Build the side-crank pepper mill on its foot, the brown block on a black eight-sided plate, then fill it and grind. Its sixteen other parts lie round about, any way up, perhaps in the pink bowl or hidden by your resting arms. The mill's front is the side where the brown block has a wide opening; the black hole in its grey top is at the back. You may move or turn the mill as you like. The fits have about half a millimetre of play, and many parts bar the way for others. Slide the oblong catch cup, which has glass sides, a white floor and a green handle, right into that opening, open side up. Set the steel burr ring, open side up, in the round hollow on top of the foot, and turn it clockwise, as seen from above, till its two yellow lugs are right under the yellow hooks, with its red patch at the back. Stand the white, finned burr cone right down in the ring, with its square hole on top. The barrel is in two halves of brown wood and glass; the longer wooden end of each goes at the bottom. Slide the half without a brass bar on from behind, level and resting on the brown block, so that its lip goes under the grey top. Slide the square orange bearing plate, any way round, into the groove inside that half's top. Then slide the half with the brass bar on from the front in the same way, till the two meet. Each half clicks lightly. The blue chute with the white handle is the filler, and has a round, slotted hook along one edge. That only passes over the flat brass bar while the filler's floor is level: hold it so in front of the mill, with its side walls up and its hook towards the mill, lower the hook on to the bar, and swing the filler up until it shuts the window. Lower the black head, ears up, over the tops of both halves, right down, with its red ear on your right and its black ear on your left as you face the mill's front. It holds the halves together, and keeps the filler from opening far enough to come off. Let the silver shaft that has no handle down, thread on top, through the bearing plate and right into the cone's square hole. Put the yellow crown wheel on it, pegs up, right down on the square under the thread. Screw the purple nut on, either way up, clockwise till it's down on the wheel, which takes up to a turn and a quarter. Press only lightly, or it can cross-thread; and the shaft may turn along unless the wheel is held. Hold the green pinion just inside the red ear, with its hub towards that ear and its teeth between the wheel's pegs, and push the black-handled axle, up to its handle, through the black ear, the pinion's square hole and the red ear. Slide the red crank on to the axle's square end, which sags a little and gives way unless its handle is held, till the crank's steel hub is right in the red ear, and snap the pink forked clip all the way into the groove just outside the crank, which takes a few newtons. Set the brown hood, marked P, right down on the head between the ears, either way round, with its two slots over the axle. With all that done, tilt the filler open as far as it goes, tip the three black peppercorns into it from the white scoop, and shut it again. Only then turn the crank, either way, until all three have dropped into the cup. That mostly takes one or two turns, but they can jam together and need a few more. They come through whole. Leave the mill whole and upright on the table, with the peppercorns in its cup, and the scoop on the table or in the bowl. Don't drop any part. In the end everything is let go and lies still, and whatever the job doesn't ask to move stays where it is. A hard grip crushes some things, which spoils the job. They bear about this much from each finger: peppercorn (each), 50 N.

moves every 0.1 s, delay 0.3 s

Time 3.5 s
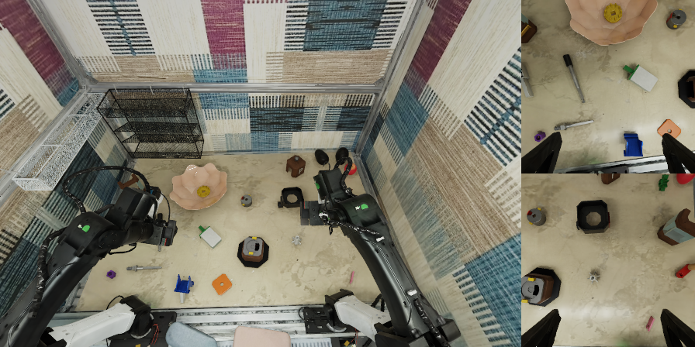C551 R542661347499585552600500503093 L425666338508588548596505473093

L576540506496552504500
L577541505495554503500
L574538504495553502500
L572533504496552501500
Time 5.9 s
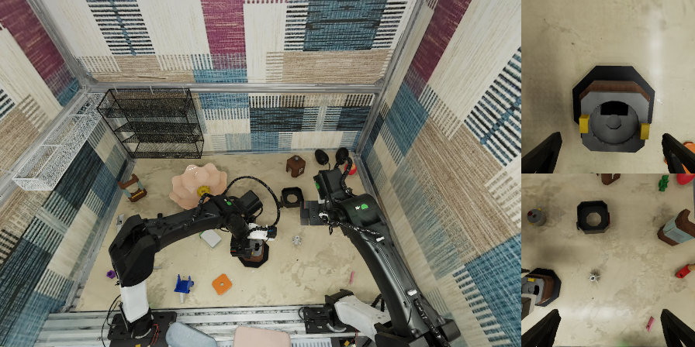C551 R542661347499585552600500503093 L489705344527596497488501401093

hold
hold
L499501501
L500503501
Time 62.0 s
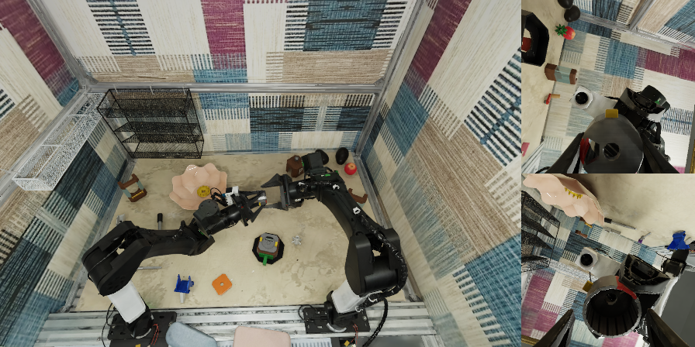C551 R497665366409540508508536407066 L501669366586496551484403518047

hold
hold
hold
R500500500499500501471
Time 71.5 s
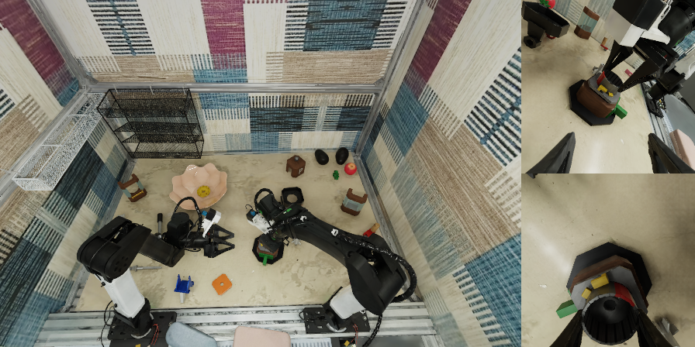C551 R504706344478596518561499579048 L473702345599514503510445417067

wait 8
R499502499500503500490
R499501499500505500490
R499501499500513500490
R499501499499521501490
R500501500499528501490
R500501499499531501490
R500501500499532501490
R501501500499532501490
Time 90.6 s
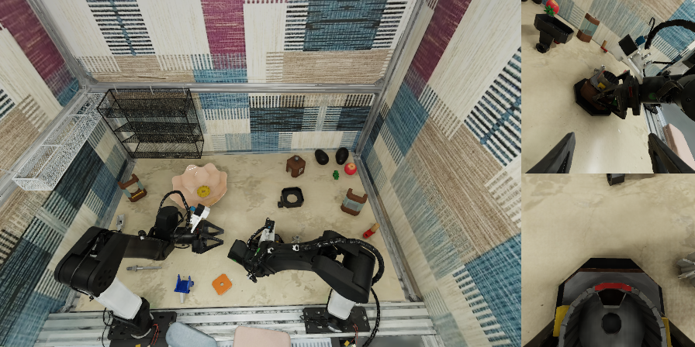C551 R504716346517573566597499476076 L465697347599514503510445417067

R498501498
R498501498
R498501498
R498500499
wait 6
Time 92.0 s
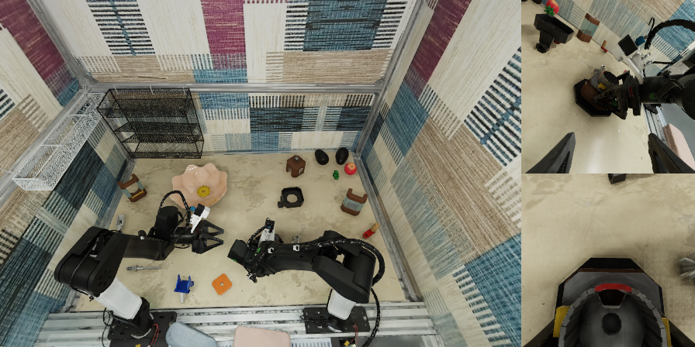C551 R504717345516575564597500476081 L465697347599514503510445417067

R501487495503501499500
R501482491503502499500
R501474486503503499500
R502470483503504499500
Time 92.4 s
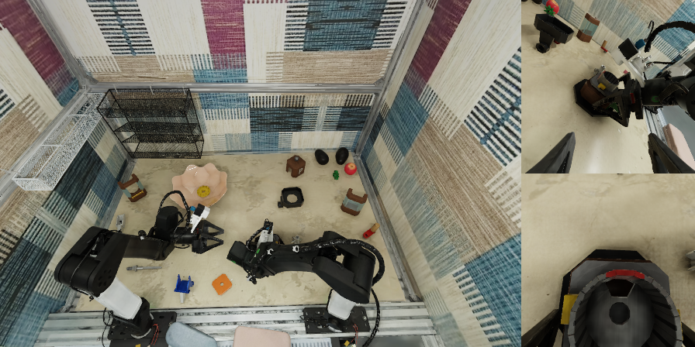C551 R502717343514576564598500479092 L465697347599514503510445417067

R504472485503504499500
R505476489504505499500
R510485496504505498500
R512491501504505497500
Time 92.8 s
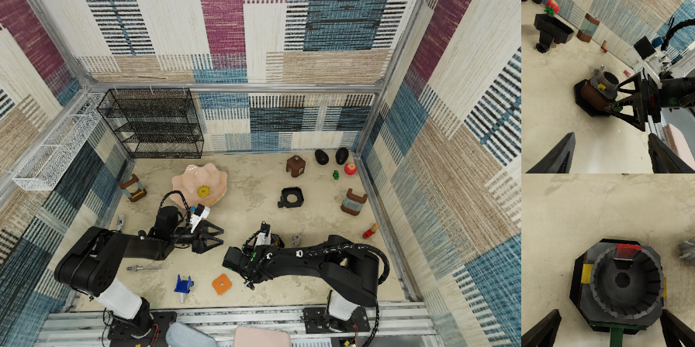C551 R499712338512576563598501481092 L465697347599514503510445417067

R511493504504504497500
R509493505505504497500
R508493505505504498500
R507493505505504498500
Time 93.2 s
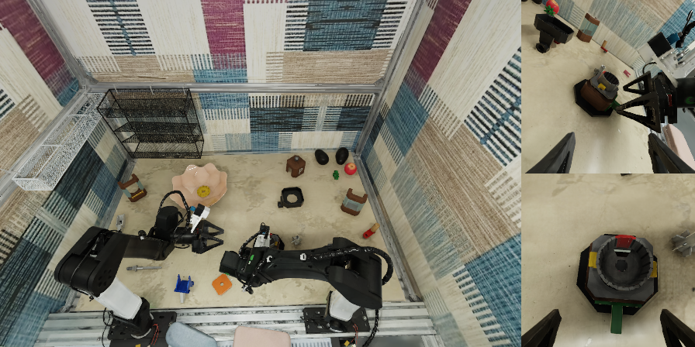C551 R499708335512577563598501480092 L465697347599514503510445417067

R506493506505503499500
R504494505504502499500
R503496504503501499500
R502497502
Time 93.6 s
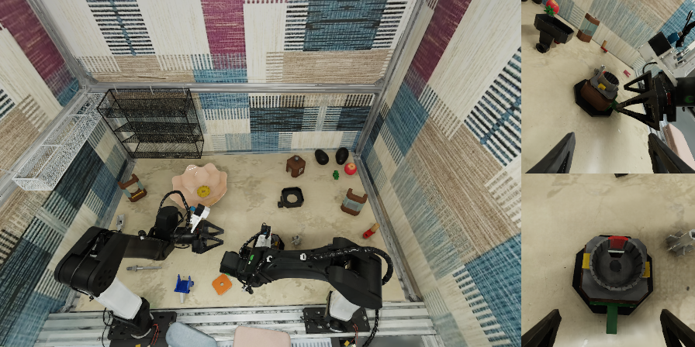C551 R500708335515576564597500478092 L465697347599514503510445417067

R501498501
R500499501
hold
hold
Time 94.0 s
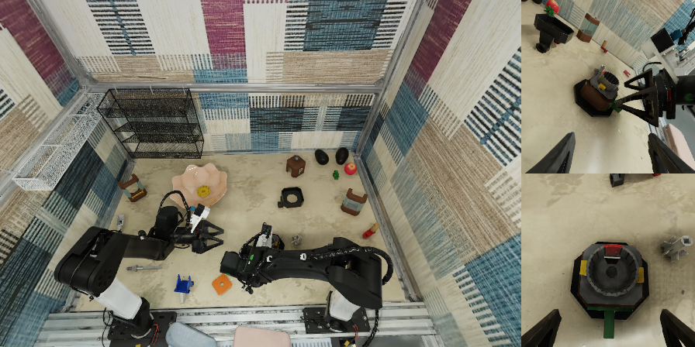C551 R501707336516574566597500477092 L465697347599514503510445417067

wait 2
R501498501499500500482
R503494501499500500482
R505485501500500500460
R508477501500500500460
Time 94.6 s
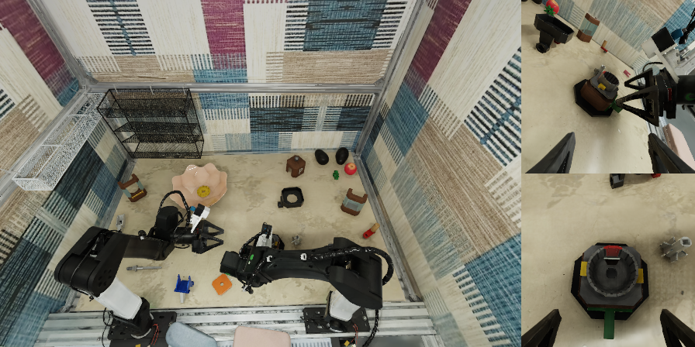C551 R501706336516574566597500477084 L465697347599514503510445417067

R514467502500500499473
R520461502500500497493
R533464504500500495500
R545471505500499494500
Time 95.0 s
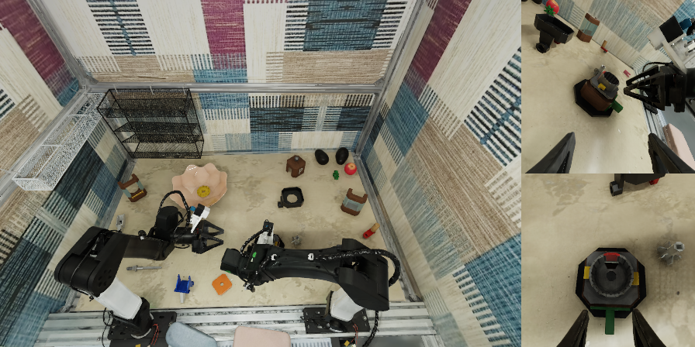C551 R501701337514573566597503476038 L465697347599514503510445417067

R555489506500499492500
R558505506501499492500
R548529504500498491500
R533541505500497493500
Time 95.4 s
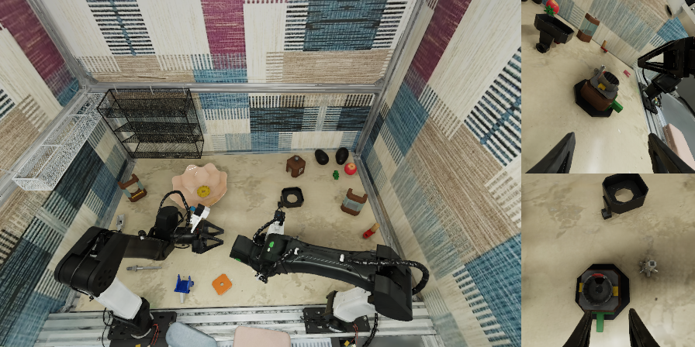C551 R510687339513572568596508474034 L465697347599514503510445417067

R515544506500496495500
R506541508501496498500
R499533511502496501500
R498528514502497502500
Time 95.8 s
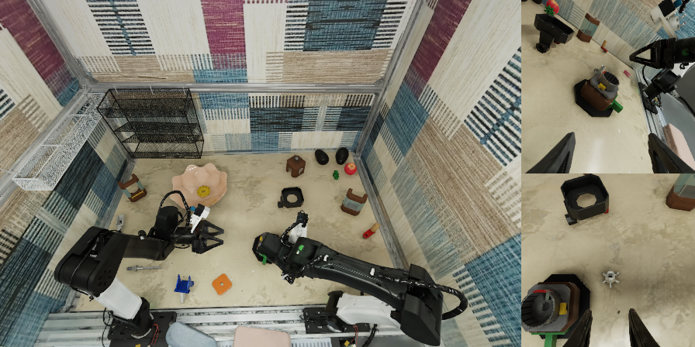C551 R528694339520571567596500472034 L465697347599514503510445417067

R495520515502497503500
R493516514501497503500
R492513509499496502500
R492512504498496502500
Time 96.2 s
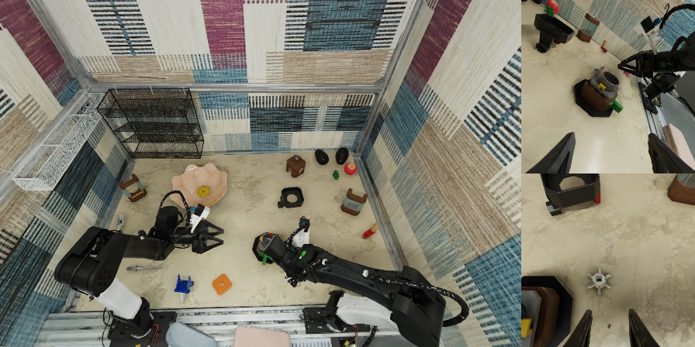C551 R532704342522570568596498472034 L465697347599514503510445417067

R493511500498496501500
R495511499497497501500
R496511498497497501500
R496511498497498501500
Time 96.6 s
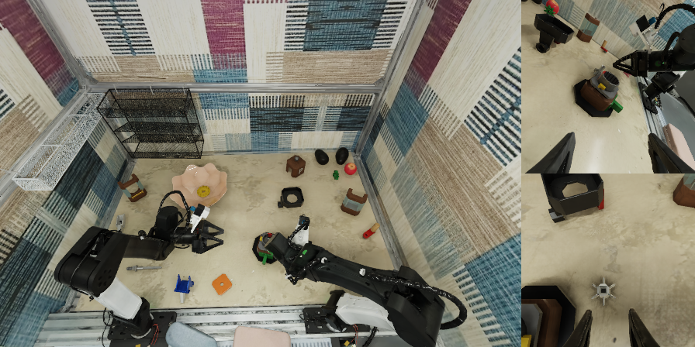C551 R531705345520568570596500472034 L465697347599514503510445417067

R497509498497498500500
R498506499
R498502500
R500501500
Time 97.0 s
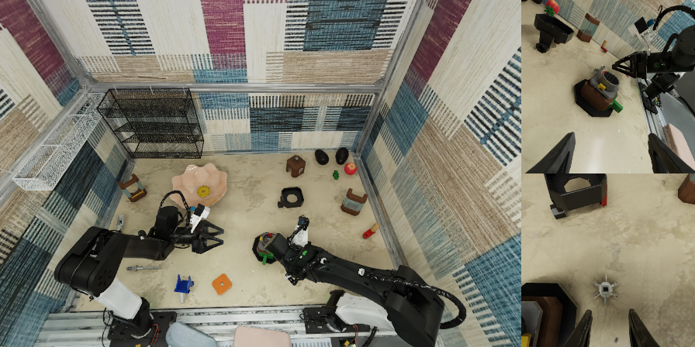C551 R530707345519569569597500474034 L465697347599514503510445417067

hold
hold
hold
hold
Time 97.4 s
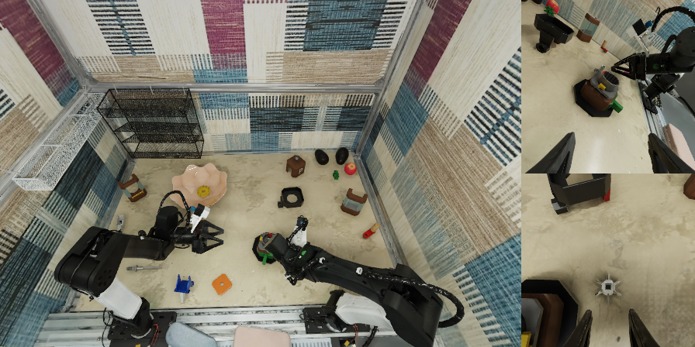C551 R530708344518570569597500475034 L465697347599514503510445417067

R501503503
R501506506
R501511511
R500514515
R499514517
R497512518502498502500
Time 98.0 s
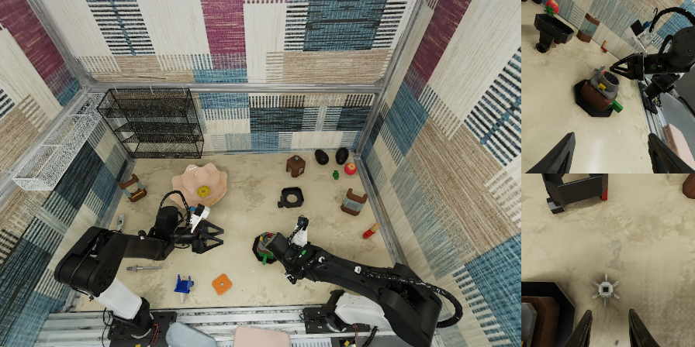C551 R531709345519571568597499474034 L465697347599514503510445417067

R495508516503497503500
R493505513503497503500
R493501509503498503500
R493499506502498502500
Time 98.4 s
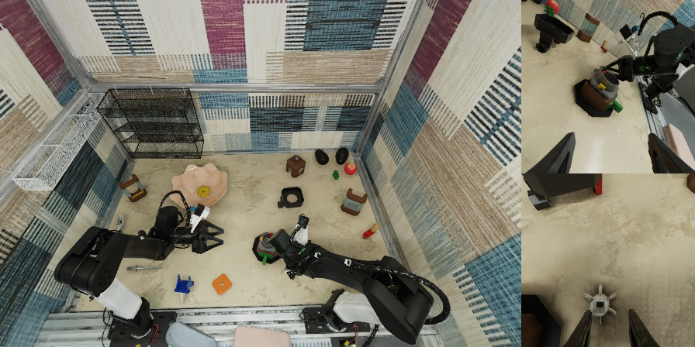C551 R533715349521571567596497473034 L465697347599514503510445417067

R496498504
R497499503
R498499502
R498499501
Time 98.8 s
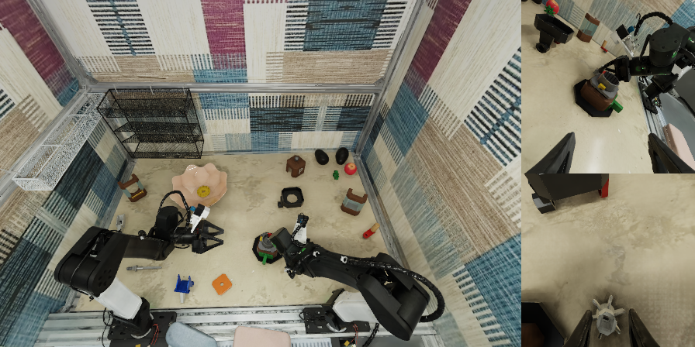C551 R532716351519571568597499475034 L465697347599514503510445417067

R498499501
hold
hold
R499499501500500500473
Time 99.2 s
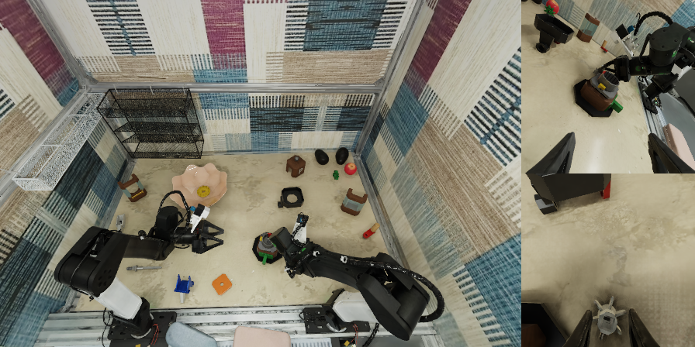C551 R532716352518570569597499475034 L465697347599514503510445417067

R499499500500500500473
R500492500500500500487
R500485500500500500492
R500475500500500500492
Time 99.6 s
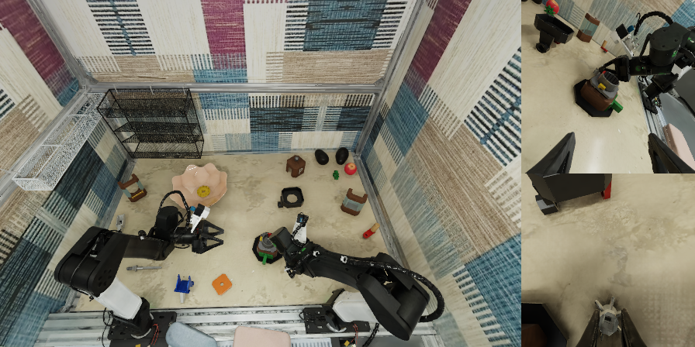C551 R531716352518570569597500475018 L465697347599514503510445417067

R499466501501500501492
R500473500
R502486498
R504497496
